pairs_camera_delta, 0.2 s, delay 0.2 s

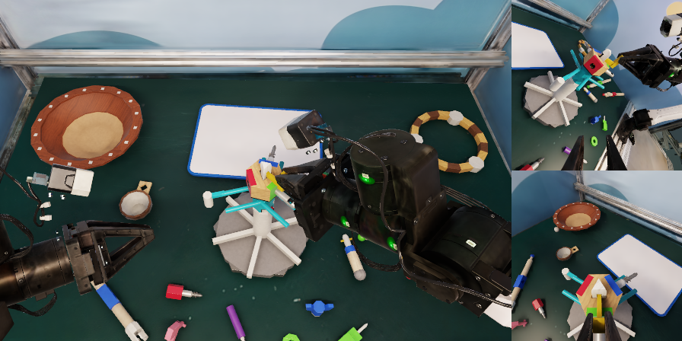R 44 11 523, -62 -26 74, 71 -58 39, 9. L -153 86 501, 86 -24 46, 48 5 -87, 23. Camera 703, 1 -54 -84

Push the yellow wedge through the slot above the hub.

R: position x=-1 y=-1 z=-1 rotation rx=-0.4 ry=+0.3 rz=+0.0 grip=-9 | L: position x=+0 y=+0 z=+0 rotation rx=+0.1 ry=+0.0 rz=+0.0 grip=+1
